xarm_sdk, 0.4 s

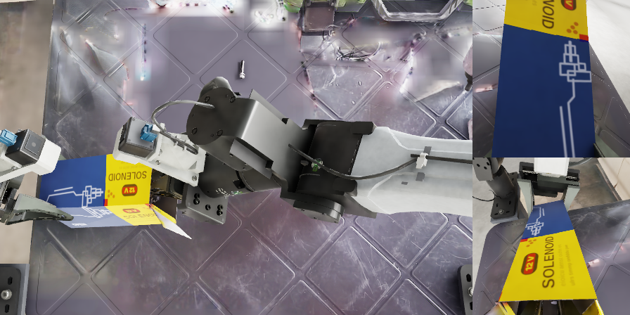R 128 97 111, 0 79 -61, 98 -12 -15, 15. L 124 218 56, -24 -85 -47, -96 14 25, 56. Camera 1 -3 710, 25 1 -97, -1 -100 -1
right.set_servo_cartesian([128.3, 97.1, 110.5, -166.1, -50.9, 72.3])
right.set_gripper_position(142)
left.set_servo_cartesian([124.1, 218.0, 56.2, 151.7, -58.0, -73.6])
left.set_gripper_position(514)

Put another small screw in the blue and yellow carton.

right.set_servo_cartesian([121.0, 50.1, 152.3, -167.3, -50.0, 63.9])
right.set_gripper_position(173)
left.set_servo_cartesian([124.1, 218.0, 56.1, 151.7, -57.9, -73.6])
left.set_gripper_position(481)
